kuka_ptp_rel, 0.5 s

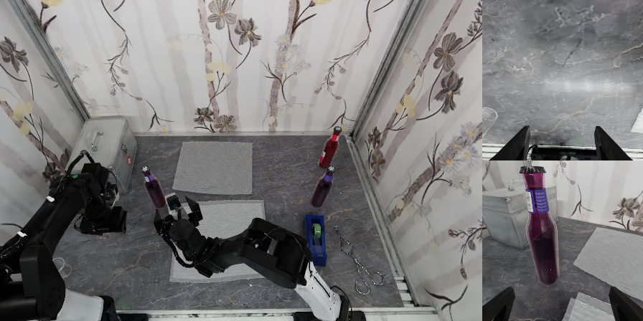R joints 65 125 67 47 37 8, 321 158 114, 87 47 -17, 47 -88 -2, 94. L joints 6 84 63 -70 1 2, 241 331 110, -1 0 -100, 6 -100 0, 65. Camera -120 -48 891, 63 -1 -78, -1 -100 1

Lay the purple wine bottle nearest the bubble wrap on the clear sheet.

R: PTP_REL {A1 0.60, A2 3.70, A3 5.26, A4 -1.30, A5 -0.02, A6 -0.32}
L: PTP_REL {A1 -0.16, A2 0.09, A3 0.07, A4 0.04, A5 0.01, A6 -0.16}
L: GRIP(64.7)
